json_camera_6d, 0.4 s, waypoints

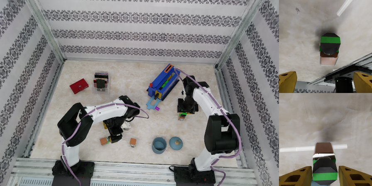R 247 105 948, -2 52 85, 99 10 -4, 29. L -161 215 901, -45 65 61, 46 76 -47, 67. Camera 954, 1 -53 -85
{"right": {"position": [0.247, 0.105, 0.948], "rotation": [0.107, -0.848, 0.518, 0.994, 0.101, -0.040], "gripper": 0.029}, "left": {"position": [-0.161, 0.215, 0.901], "rotation": [0.767, -0.069, 0.638, 0.456, 0.758, -0.466], "gripper": 0.067}}

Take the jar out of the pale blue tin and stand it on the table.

{"right": {"position": [0.251, 0.117, 0.974], "rotation": [0.297, -0.816, 0.496, 0.955, 0.258, -0.147], "gripper": 0.000}, "left": {"position": [-0.160, 0.214, 0.901], "rotation": [0.768, -0.070, 0.637, 0.456, 0.759, -0.466], "gripper": 0.066}}
